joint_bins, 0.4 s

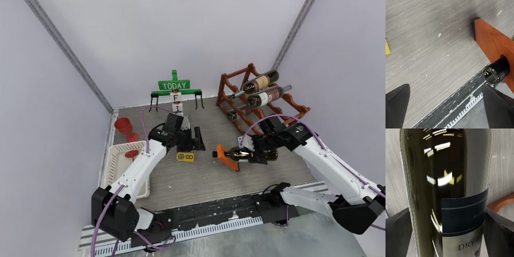R joints 20 67 65 -71 -19 -59, 198 -205 176, 16 41 -90, 98 -16 10, 74. L joints -31 88 74 -41 26 -25, 268 45 184, 22 -64 -74, -31 -76 57, 81. Camera -27 107 824, 53 -8 -84, -17 -99 -1

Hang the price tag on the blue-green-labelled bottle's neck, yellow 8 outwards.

128 128 128 128 128 128 199 131 135 133 114 112 82 231
